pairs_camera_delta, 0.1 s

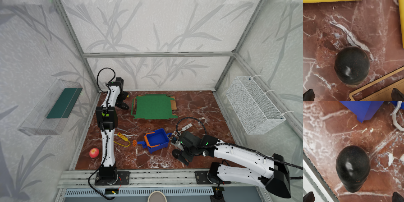R 190 318 764, -26 49 83, 52 -65 55, 94. L -243 11 1026, -6 45 89, 37 -82 44, 94. Camera 882, -1 -65 -76

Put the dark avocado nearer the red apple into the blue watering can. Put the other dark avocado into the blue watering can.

R: position x=-8 y=+12 z=+20 rotation rx=-0.1 ry=+1.0 rz=+1.7 | L: position x=-1 y=+11 z=+20 rotation rx=+0.2 ry=-0.1 rz=+0.0
